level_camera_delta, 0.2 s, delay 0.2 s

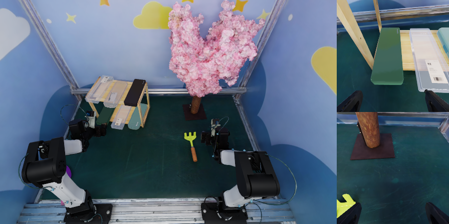R 255 810 511, 4 54 84, 100 -5 -1, 92. L -403 794 561, 10 47 88, 99 1 -12, 89. Camera 885, 0 77 63, 100 -1 0

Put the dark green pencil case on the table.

R500500500 L490519513492501500501
